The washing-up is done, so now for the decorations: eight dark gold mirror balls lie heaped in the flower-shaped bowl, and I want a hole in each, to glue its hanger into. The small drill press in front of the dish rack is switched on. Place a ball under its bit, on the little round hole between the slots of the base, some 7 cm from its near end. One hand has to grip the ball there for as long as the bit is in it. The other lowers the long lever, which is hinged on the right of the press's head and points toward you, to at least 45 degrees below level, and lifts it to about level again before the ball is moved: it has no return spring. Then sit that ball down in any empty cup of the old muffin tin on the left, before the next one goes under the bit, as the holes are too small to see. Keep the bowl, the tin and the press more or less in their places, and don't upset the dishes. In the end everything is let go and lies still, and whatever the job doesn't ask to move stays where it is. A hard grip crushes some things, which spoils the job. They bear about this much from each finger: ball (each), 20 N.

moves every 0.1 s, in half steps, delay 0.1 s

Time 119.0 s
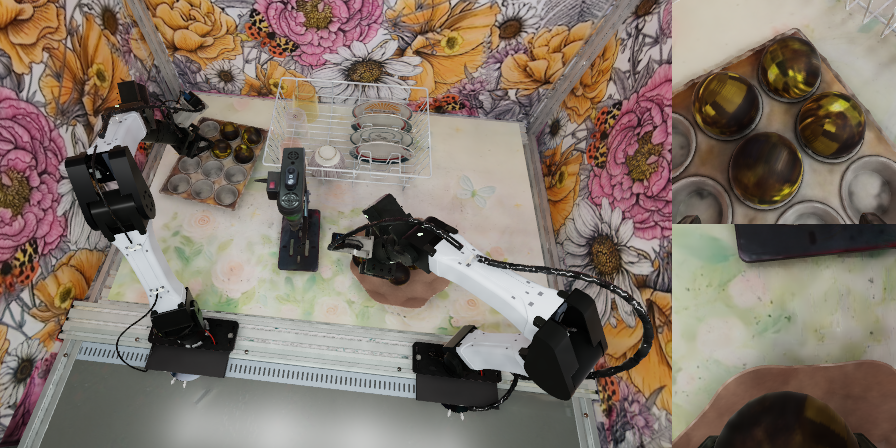C563 R518697327464590523516482597057 L415697415553570547566500425068

R480470514510502516500 L500506500
R481474513508500515500 L500506500
R485484508505500510500 L500506500
R490492505503500505500 L500504500
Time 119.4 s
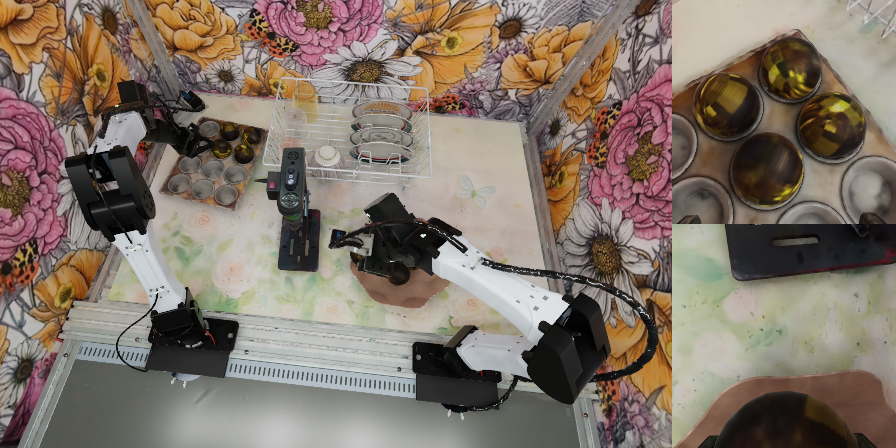C563 R516695328459588526518480596057 L415697416553570547566500425068

R497496503 L500506500
L500506500
L500504500
L500504500
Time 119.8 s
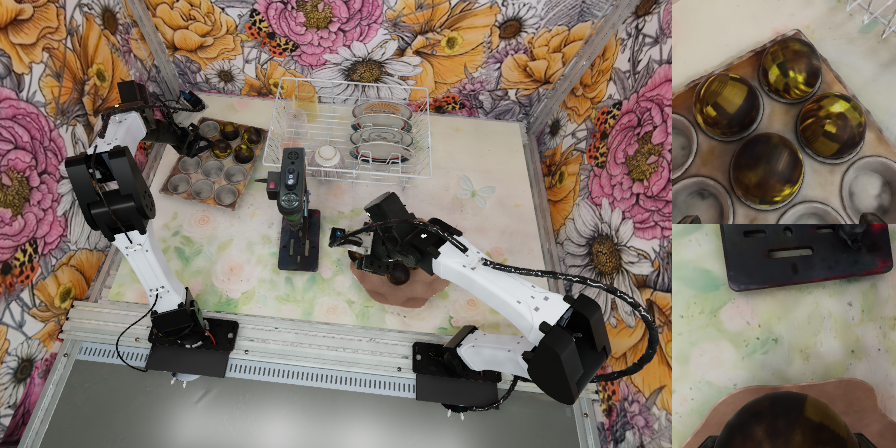C563 R515694329458586527518479596057 L415697416553570547566500425068

L500504500
L500504500
R485498505509510508500 L509504489501504498514
R470496511517518517500 L517504477504510495514
R463496510520522520500 L523506467504512493507
R461492514522524521500 L527500462506514492500
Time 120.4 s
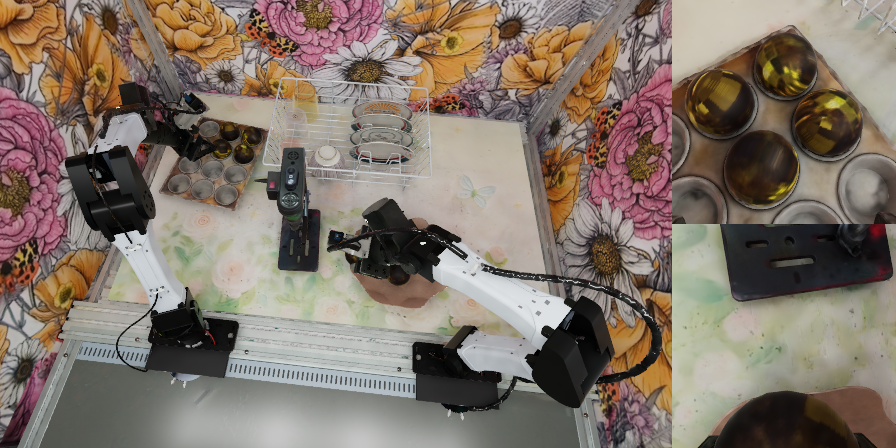C563 R513695327455584530521477595057 L416699414555570545565499424081

R462490517522526524500 L527486465511514493500
R462490517522526524500 L526476467514514493500
R457494513525528526500 L533480455513516490500
R453494512527530530500 L541486440513520488500
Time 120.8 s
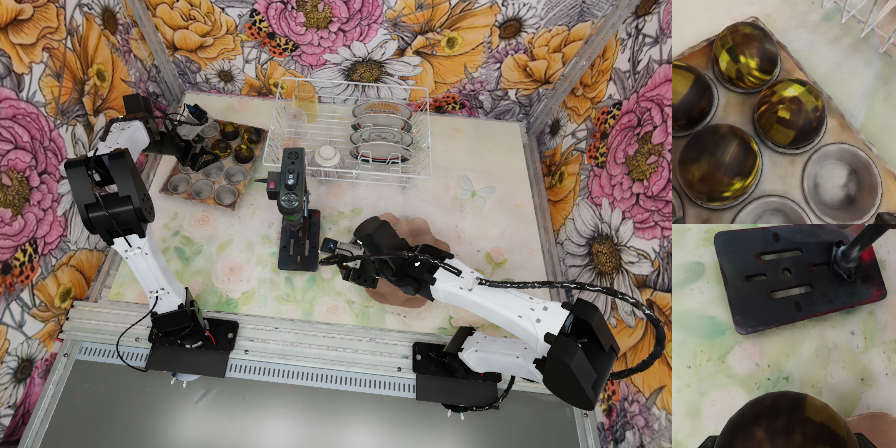C563 R507697325450577539530473591057 L419701408560568542560497420081

R451498511528532532500 L547492430512522486500
R452494517530536536500 L548492428513522485500
R448492524529538537500 L550492429514522483500
R450496528527538539500 L551492428514522483500
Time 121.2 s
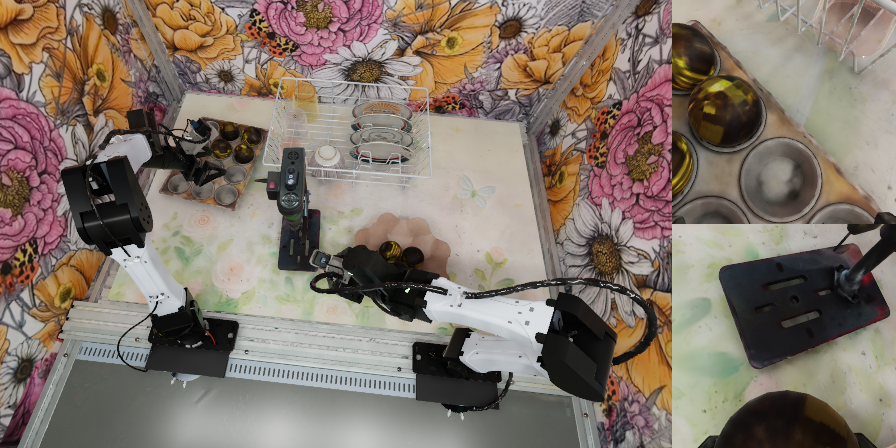C563 R500701322446567551541468585057 L425702397567564538553495415081

R447496534527540539500 L551492428514524483500
R445492537526542540500 L552494426514522483500
R440488543525542545500 L552494426516522482500
R437484549524544549500 L555496423516522482500
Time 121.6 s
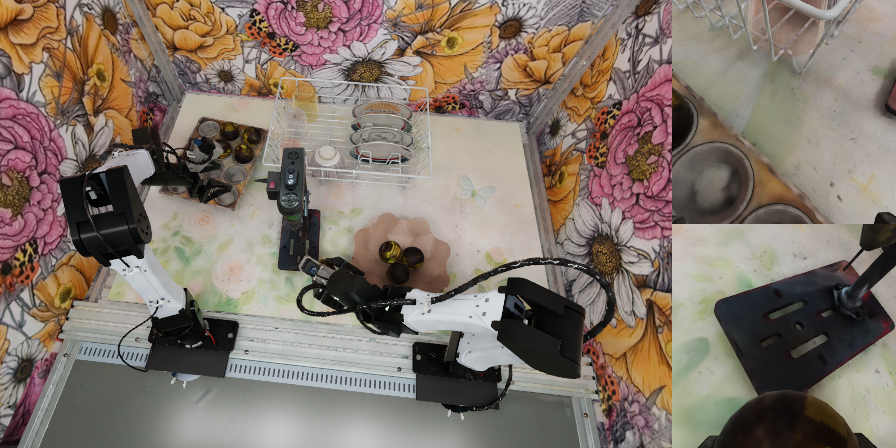C563 R492707322446556563555467577057 L431703385575557534544494411081

R440484562523544553500 L555496426516524482500
R438480570522544558500 L555496426514522480500
R441472581519540561500 L554498425514522480500
R446464585518538562500 L553498422514522480500
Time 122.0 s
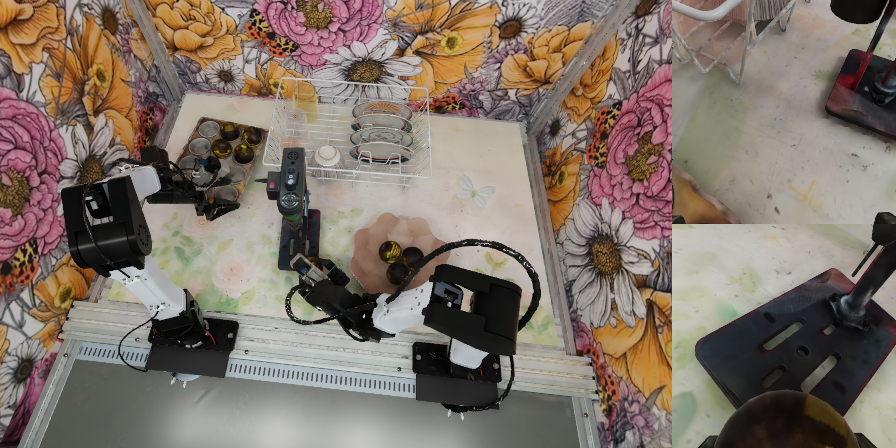C563 R485714327450545574571471565057 L438705374582550528535496406081

R461466583515532560500 L553498422514522480500
R477472583513532553500 L553498422514520480500
R487480573511528546500 L552500421511520481500
R492484562509524536500 L549500424510518479500
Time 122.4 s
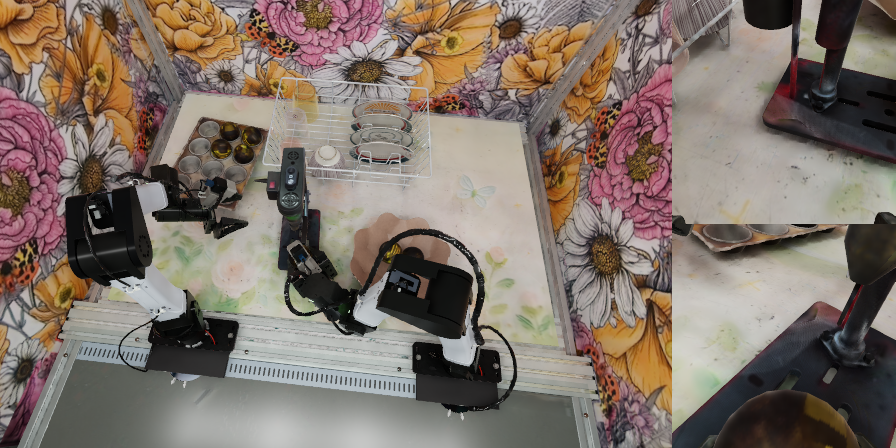C563 R479716337452530582584488554057 L447707360588543521524499403081

R498486546508518528500 L537496445507514482500
R502490538506516521500 L531496451506512484500
R501494533505514515500 L528494455506510487500
R501496533505514512500 L527496452503510487500
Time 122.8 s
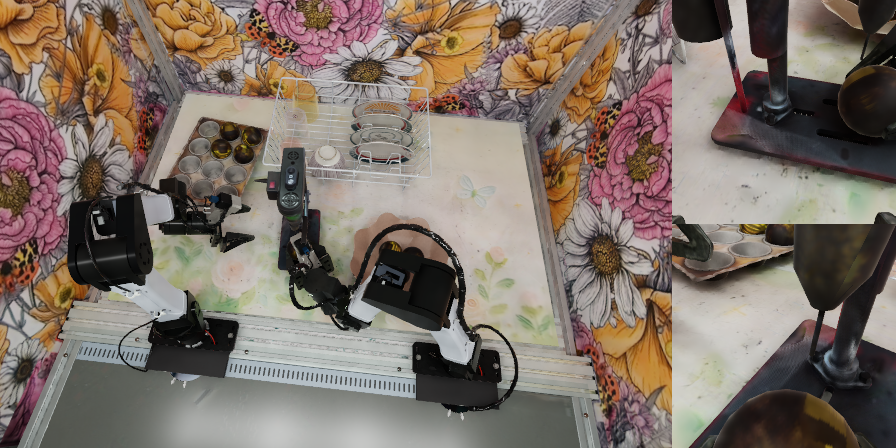C563 R478716341452525584586495550057 L451707354591538518519501402081

R504498529504514511500 L526496457502510488500
R505498525504512508500 L520496467502508488500
R506498524505512507500 L517496470499506489500
R506498521503510505500 L516496469499506489500
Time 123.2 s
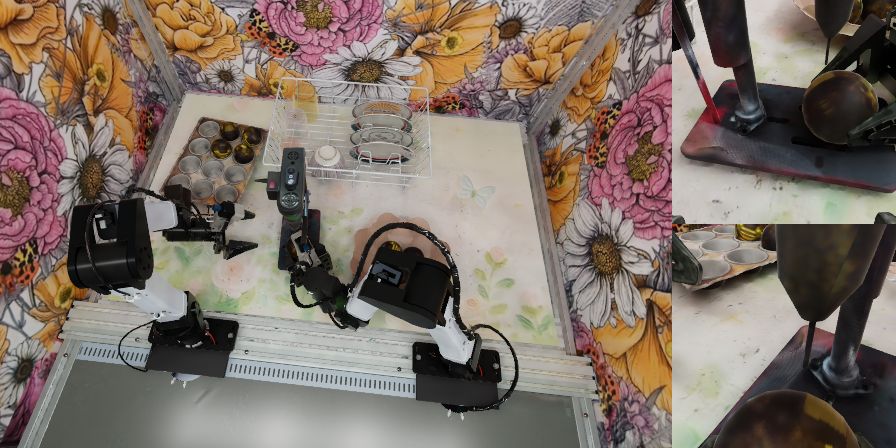C563 R478716342453523585587497549057 L453708349592535515515502401081

R506498521503510505500 L517496467498506490500
R506498521505510504500 L517496467498506490500
R504498520505510504500 L517496467498506490500
R504498517503510503500 L515496473498504490500
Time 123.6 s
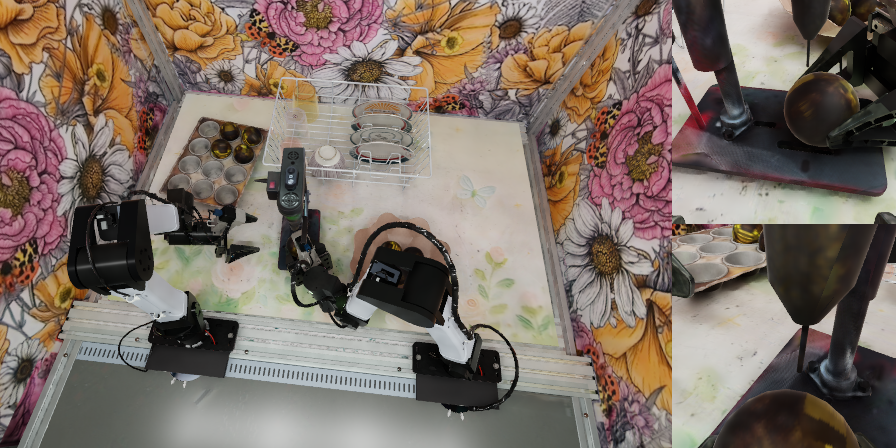C563 R478716343454522586588498548057 L455708347593534513513503401081

R505498510502506501500 L511496478496504492500
R503498505 L510494482496502492500
L509494484496502492500
L509494484495502493500
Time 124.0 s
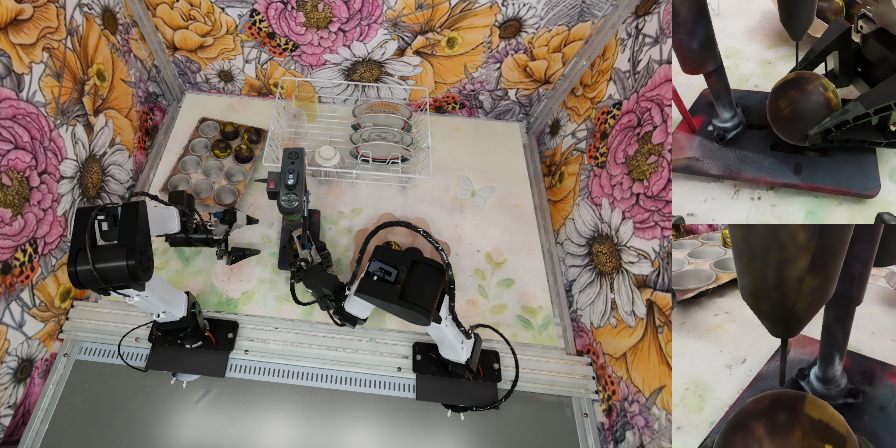C563 R478716345456521588589498545057 L455708346594533512512504401081

L507494482494502492500
L507496485495502493500
L503496490495500496500
L502498491
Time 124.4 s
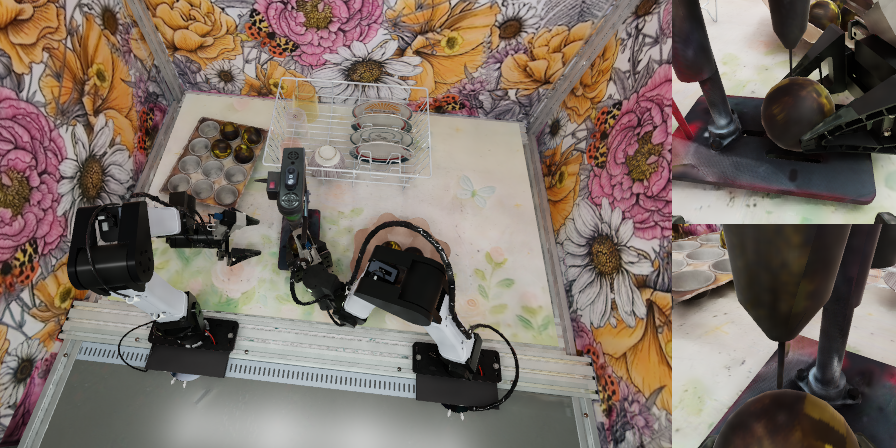C563 R478715345457521588589498545057 L456708344595530511511503401081

hold
hold
hold
hold
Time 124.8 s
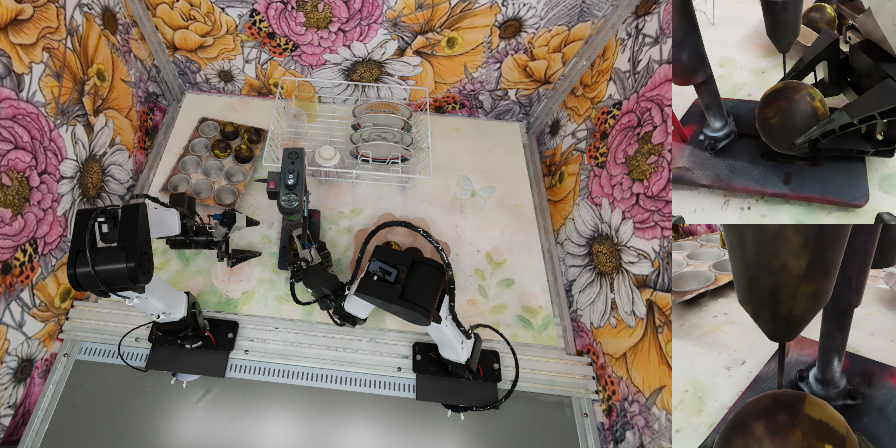C563 R478715345457521588589498545057 L456707344595530511511503401081

hold
R498502499500500500527
R500502500500500500527
R500502500500500500516
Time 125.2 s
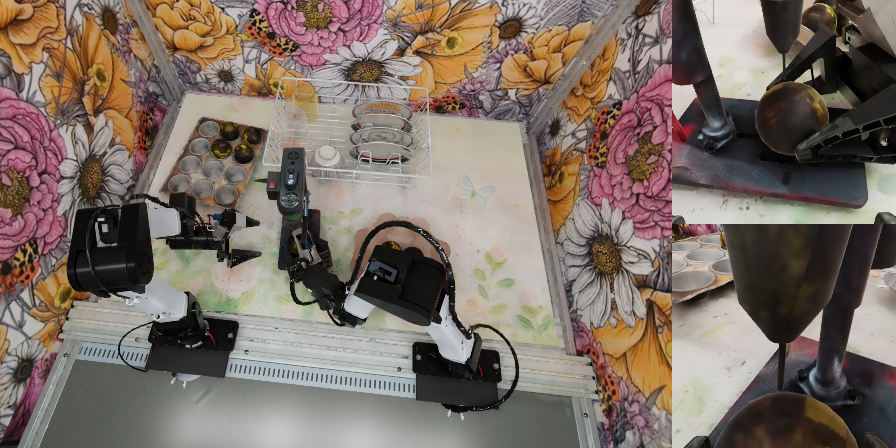C563 R478715345457521588589498545075 L456707344595530511511502401081

hold
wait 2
R504490493494500510500 L506504508503500497500
R506478487489498519500 L512504513505498494500
R515456479481498531500 L524506515508500491500
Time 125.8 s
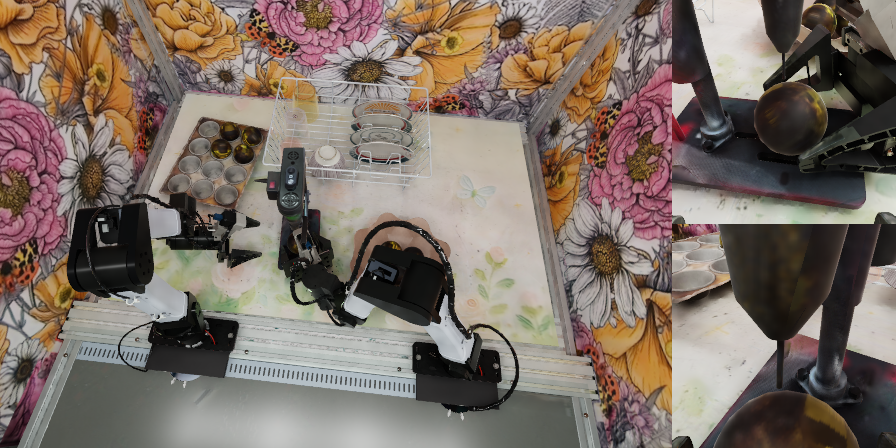C563 R478716345457521588590501544083 L457708343595530511511501401081

R520436470476496540500 L530506520510500488500
R524422468473494548495 L534502521510502488500
R526426467470492548495 L535502524510502488500
R534442463464488543500 L536498525509504487500
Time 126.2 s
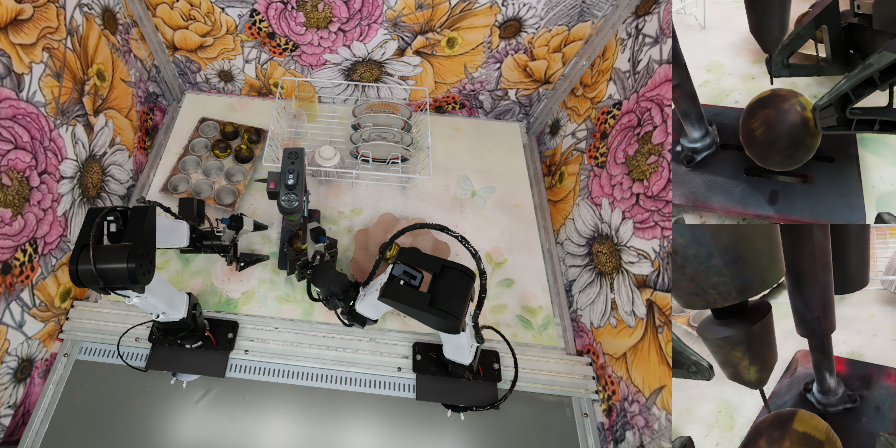C563 R481705342452519586587523544081 L462710342596526509510500400081

R538452461462484539500 L536496525510504488500
R544454461459480536500 L538492527512502489500
R546456458456478533500 L541490529513502490500
R552460457454476532500 L545490530512500492500
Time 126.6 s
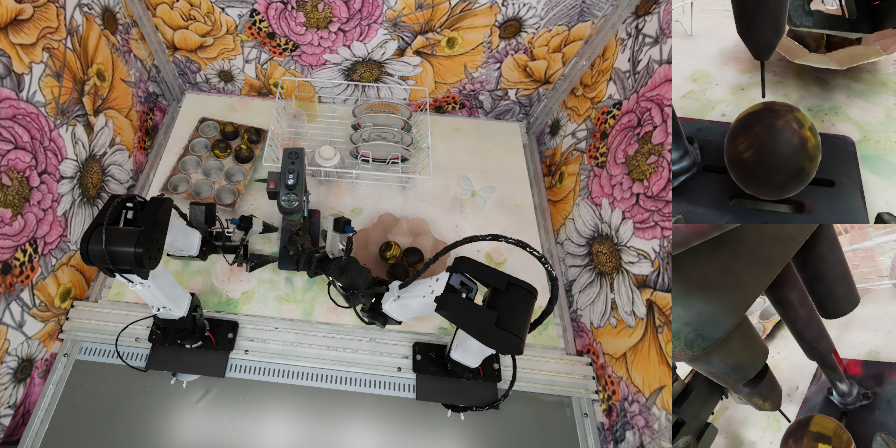C563 R487693338443519580576550542079 L468712342598521506506496400081

R553466456454474532500 L548490533514498493500
R549478458453472528500 L545492530514496496500
R542484457452472525500 L541494532515492497500
R518474457451470524500 L535494533515490497500
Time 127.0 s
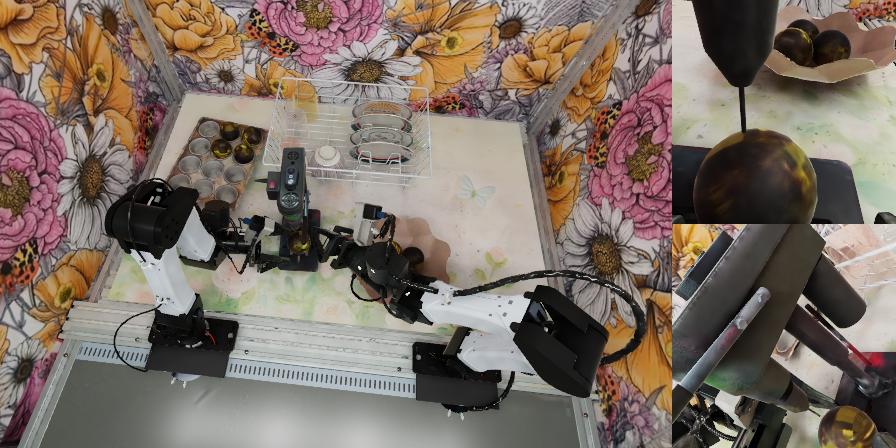C563 R496681336433518572559572537079 L475713341599517500501493400081

R498464456449470523500 L531498532515488497500
R466452463451470521500 L525500529514488499495
R449442467455470522500 L519500530514488499495
R455458472466476516500 L512498529514490499495
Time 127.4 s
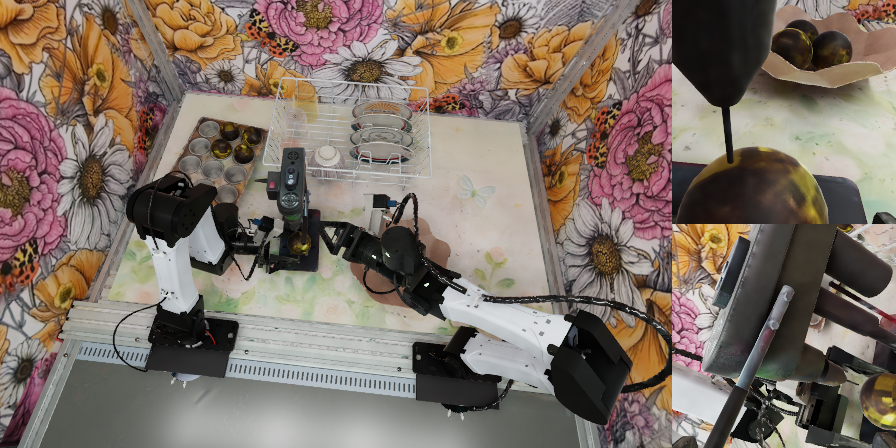C563 R494671332422522558542587524079 L480715341599517499500492400077

R456486478468480510500 L507496529514490499495
R459504483471482504500 L507494529514490499495
R456500487476482503500 L505494528514490499495
R461490488482484506500 L505494528516490500500
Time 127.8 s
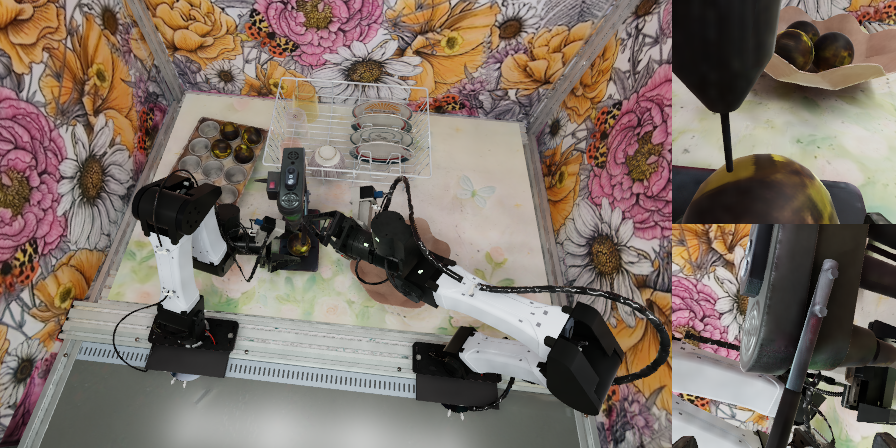C563 R489670332418527550538591514079 L481715341599516499500491400071

R475484486490488505500 L502494528516490500500
R480492486492490504495 L502494528516490500495
R482498487493490502495 L503494524513492500495
R481502489494490500495 L503496518510494501495
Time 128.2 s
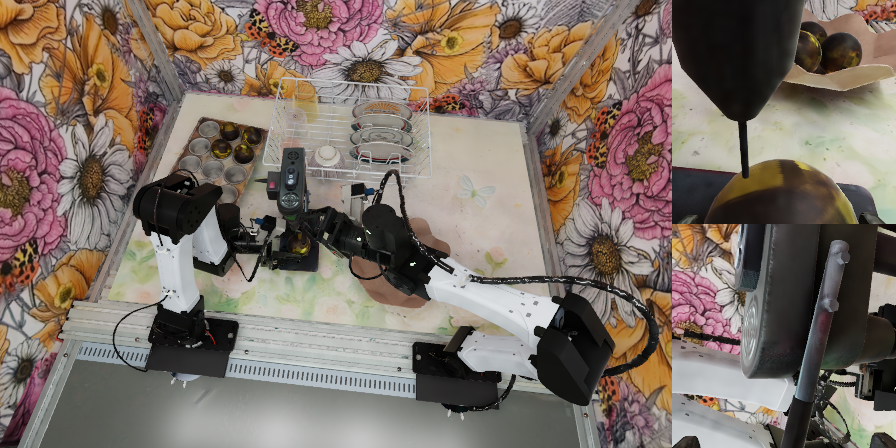C563 R485670332416528546536593509076 L481715343599516502503494400066

R481502489496490502495 L501498508506496500495
R481498489497490503495 L500500503503500500495
R481494489499490504495 L500500500501500498495
R482486490502492504495 L500500497500500500495
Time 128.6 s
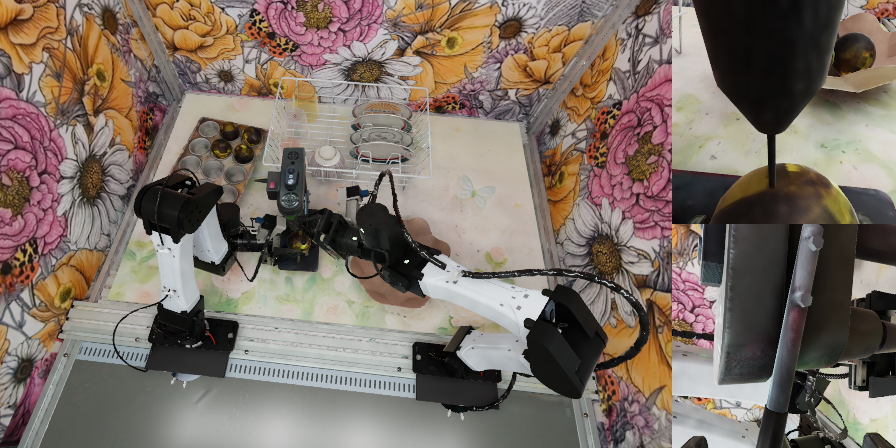C563 R484674332416532543538593504069 L481715345599516505505498400060

R485476490503492505495 L500500497500500500495
R486470488505492507495
R489472488505492507495
R489478488506494505495
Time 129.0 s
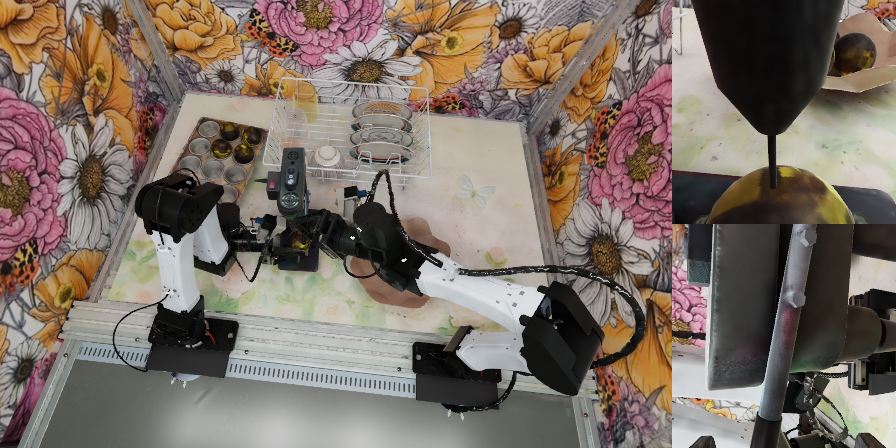C563 R483675332415533542537593503062 L481715345599516505505498400057

R491478489506494505495
R492478491506494505495
R497480495505496504495
R498484496505498504495
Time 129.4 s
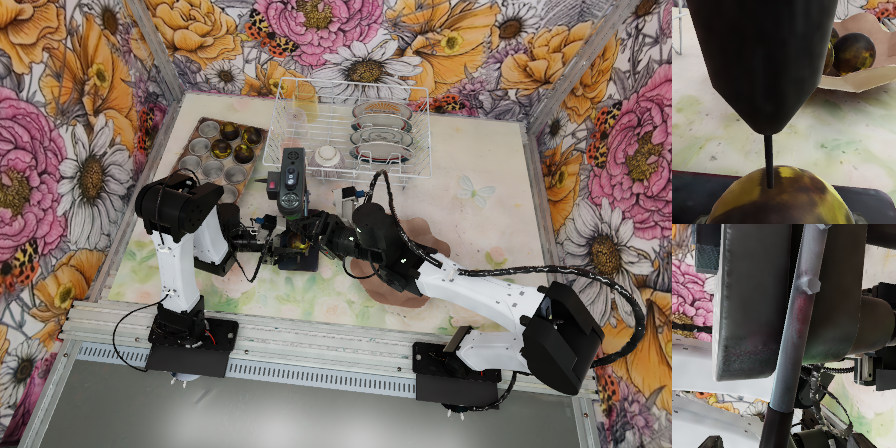C563 R482674331414532541536593504056 L481715345599516505505498400057

R500488497504498501495
R501492498504500501495
R501494498503500500495
R501496498502500501495
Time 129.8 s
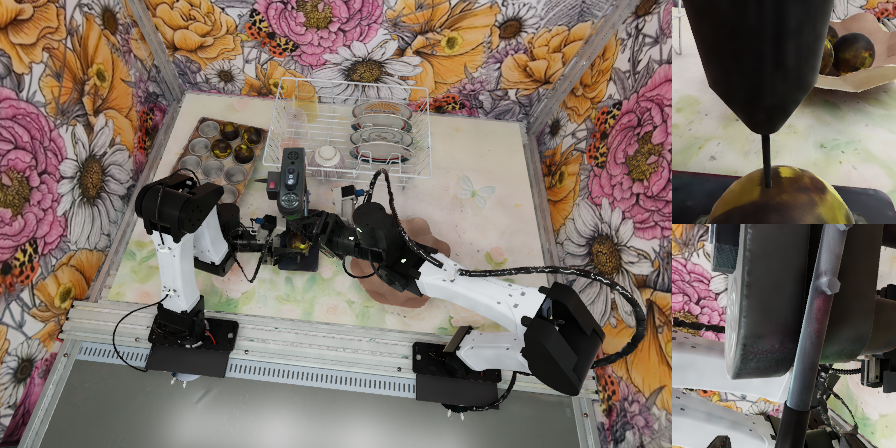C563 R482672331414530541535593506049 L481715345599516505505498400057

hold
hold
hold
hold
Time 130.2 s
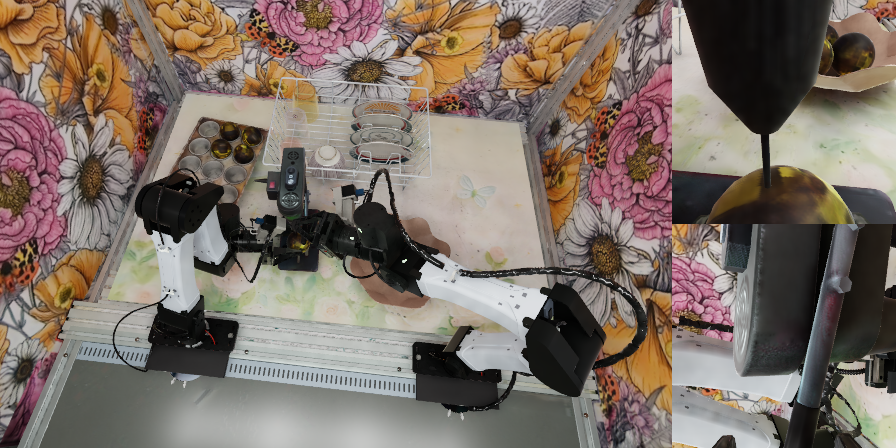C563 R481672331413529541535593507045 L481715345599516505505498400057

R502504501
R502504501
R502504501
R502504501
R502504501
R502504501
R502504501
R500504500
R500504500
R500504500
R502504501
R500504500
R500504500
R500504500
R499506502513500500495
R496506502526498504495
R497530500536492501495
R494550498540488500495
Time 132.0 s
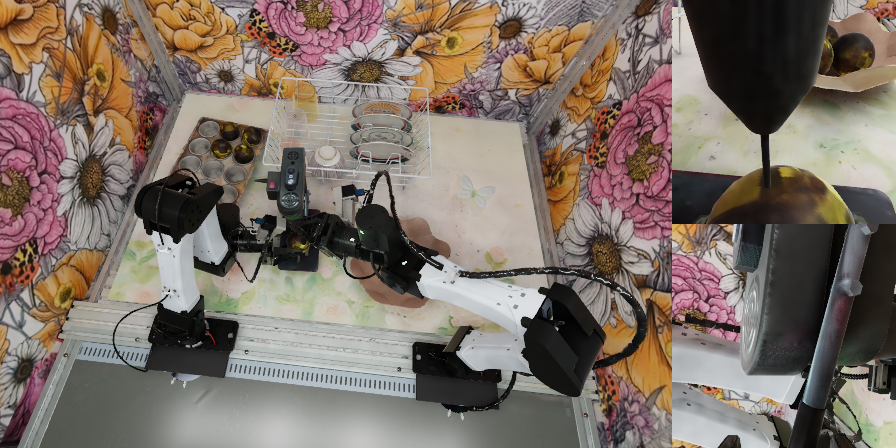C563 R481672331413525541533593513041 L481715345599516505505498400057

R494568498541484495495
R496574499539480494495
R497580500537478490495
R500580503537476487495
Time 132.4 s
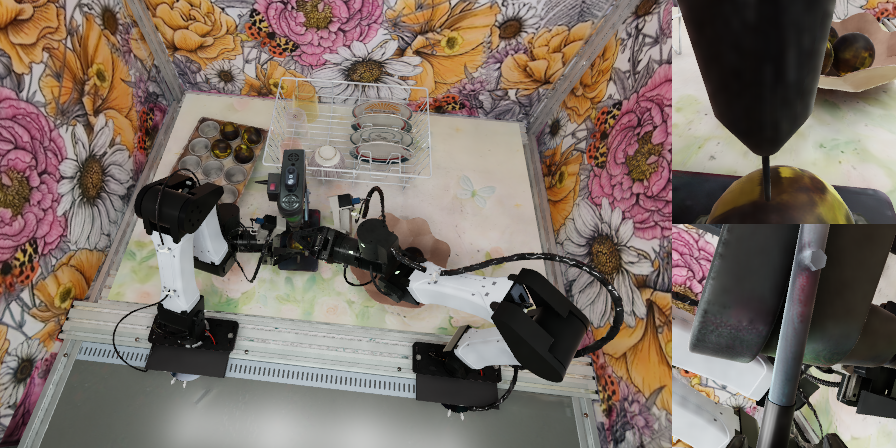C563 R481682331410520539533589532034 L481715345599516505505498400057

R503578505540474484495
R506576508541474480495
R509578511541474477495
R511580515538476474495
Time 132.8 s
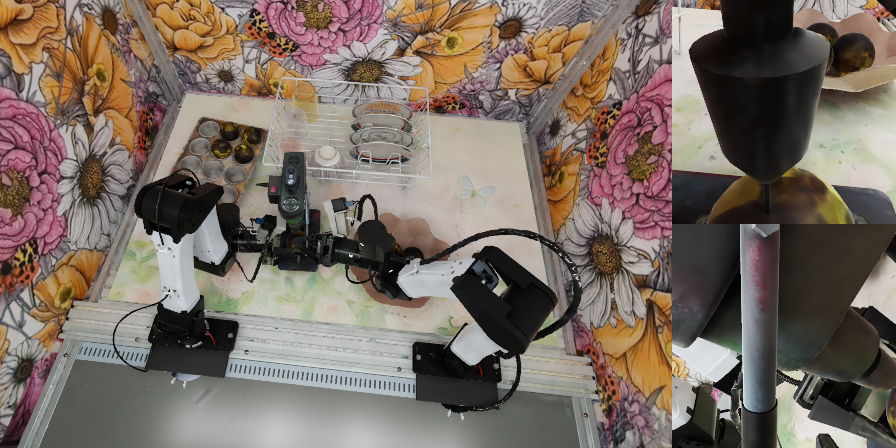C563 R480692333407518531533579552028 L481715345599516505505498400057

R512580520536478473495
R511574528533480473500
R509562529524486475500
R509556526514492478500
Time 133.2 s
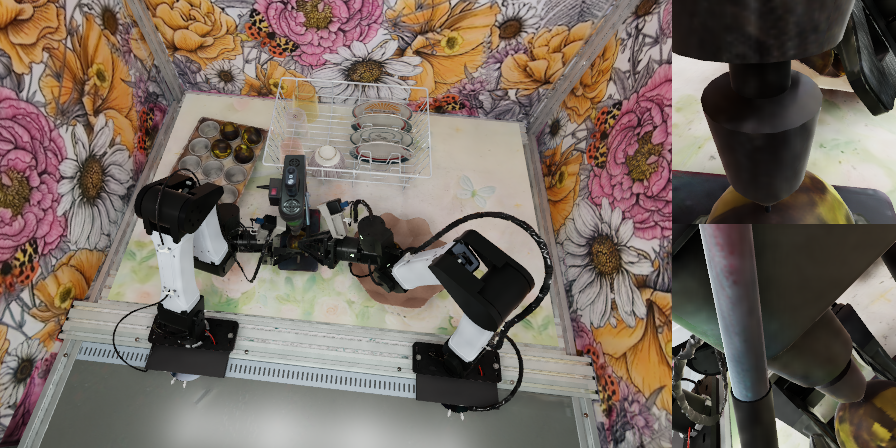C563 R481700336405521524532564570023 L481715345599516505505498400057

R508536515500500482500
R510522506489506485500
R511496499482510490500
R511472493480512493500
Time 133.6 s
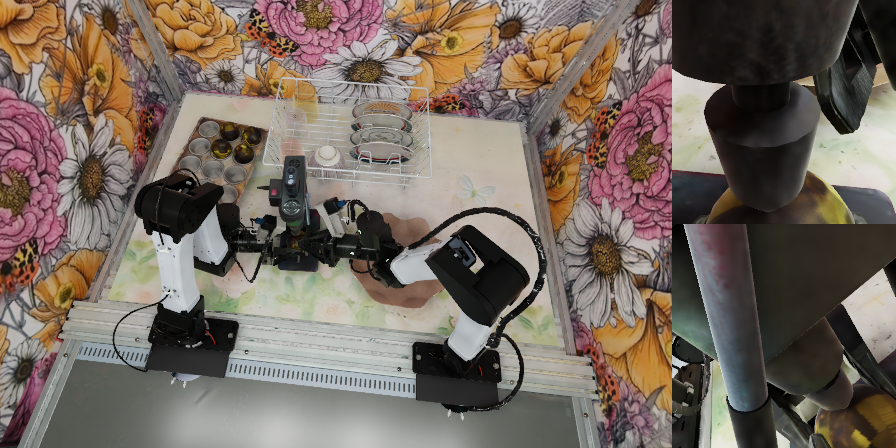C563 R482701338405524522532559574023 L481715345599516505505498400057

R508450488474514499500
R504442483469516505500
R501452474461520509500
R497452469454524514500
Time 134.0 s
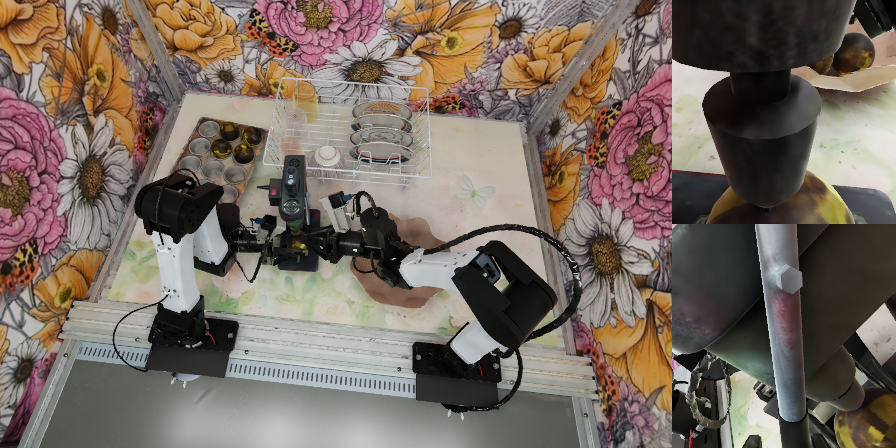C563 R483693337407525527537565566022 L481715345599516505505498400057

R497450469453526515500
R499448467452528517500
R501448472451528514500
R502448476450528513500
